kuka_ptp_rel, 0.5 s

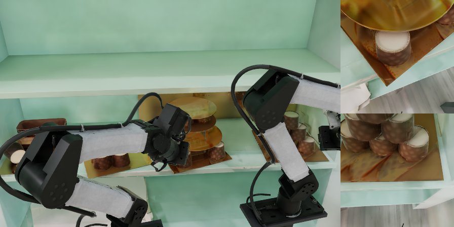R joints -97 58 42 -68 -47 -81, 102 -394 142, 71 -17 -68, -23 -97 0, 0. L joints -55 47 27 -26 -16 -17, 185 49 113, 62 -39 -69, -53 -85 1, 0. Camera -571 253 680, 85 -21 -48, -24 -97 0

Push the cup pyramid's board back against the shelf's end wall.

R: PTP_REL {A1 1.18, A2 1.75, A3 -0.60, A4 1.60, A5 0.44, A6 0.09}
L: PTP_REL {A1 -1.98, A2 2.44, A3 0.64, A4 0.62, A5 -1.90, A6 -1.36}
